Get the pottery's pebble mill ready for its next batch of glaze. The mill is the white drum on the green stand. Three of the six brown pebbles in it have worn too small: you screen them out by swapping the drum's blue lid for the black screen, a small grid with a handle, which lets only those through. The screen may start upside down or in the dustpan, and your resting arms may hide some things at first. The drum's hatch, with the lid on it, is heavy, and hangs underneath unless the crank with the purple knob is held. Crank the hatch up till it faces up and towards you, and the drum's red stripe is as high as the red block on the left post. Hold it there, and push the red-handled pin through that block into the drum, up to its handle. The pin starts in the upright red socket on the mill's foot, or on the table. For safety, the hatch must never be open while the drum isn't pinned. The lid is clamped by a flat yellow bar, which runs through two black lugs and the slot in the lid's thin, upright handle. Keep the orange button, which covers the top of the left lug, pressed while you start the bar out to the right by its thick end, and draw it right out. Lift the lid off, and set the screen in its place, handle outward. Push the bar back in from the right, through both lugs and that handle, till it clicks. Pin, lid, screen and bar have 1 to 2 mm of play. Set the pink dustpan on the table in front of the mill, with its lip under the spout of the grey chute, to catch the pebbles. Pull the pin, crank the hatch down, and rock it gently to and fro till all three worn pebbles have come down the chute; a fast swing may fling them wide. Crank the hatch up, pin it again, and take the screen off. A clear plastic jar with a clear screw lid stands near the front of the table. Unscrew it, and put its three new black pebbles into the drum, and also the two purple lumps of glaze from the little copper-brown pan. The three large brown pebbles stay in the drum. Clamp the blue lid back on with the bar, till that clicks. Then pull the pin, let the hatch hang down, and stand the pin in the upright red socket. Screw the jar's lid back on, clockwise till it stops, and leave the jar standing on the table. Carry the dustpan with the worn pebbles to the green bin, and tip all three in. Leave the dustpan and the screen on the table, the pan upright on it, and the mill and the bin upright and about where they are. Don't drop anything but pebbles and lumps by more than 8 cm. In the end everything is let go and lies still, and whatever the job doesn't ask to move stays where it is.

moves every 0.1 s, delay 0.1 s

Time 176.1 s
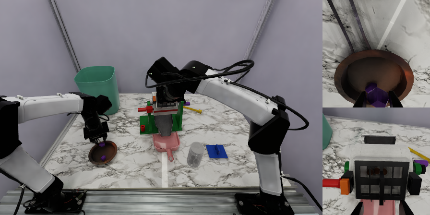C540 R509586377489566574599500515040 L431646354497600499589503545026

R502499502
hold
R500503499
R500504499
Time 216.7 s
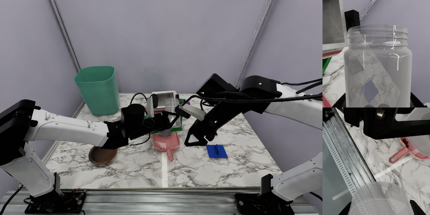C540 R528599327450586504549525584062 L520600360579517558551428452063

R499504500 L486491512462493498490
R499504500 L487487506463495498490
R499504500 L490484500466498497490
R499504500 L491483497469499497490
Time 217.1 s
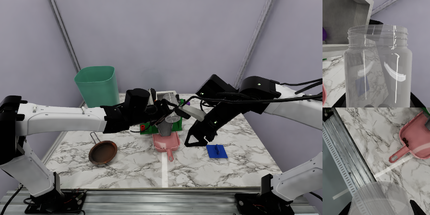C540 R528600327450587504549525583062 L519597366576534556551416483063

R500502500 L491485497471500497490
L491486499472500498490
L493488500472500498490
L494491501472500499490
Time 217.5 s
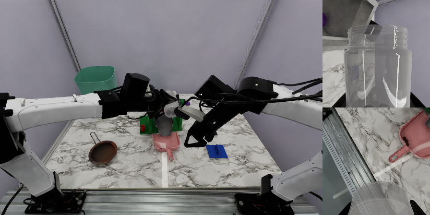C540 R528600327451587503549525583062 L517590367578543546546411505063

L495498502472500500490
L495501503471500500490
L494500503471500500490
L494497503471501500490
